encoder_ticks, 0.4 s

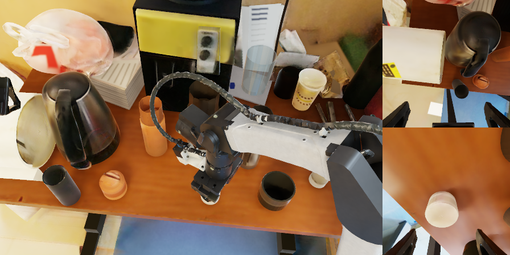R joints 46 107 75 -59 1 -9, 236 -74 62, 1 -2 -100, 81 -58 2, 75. L joints 12 77 98 -83 7 11, 277 351 312, 47 -2 -88, 0 -100 2, 93. Camera -84 -3 735, 59 -2 -81, -1 -100 1
2569,3260,2903,1376,2061,1948,75,2190,2927,3161,1099,2127,2169,93

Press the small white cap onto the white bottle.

2574,3272,2918,1371,2052,1948,74,2190,2927,3161,1099,2127,2169,93
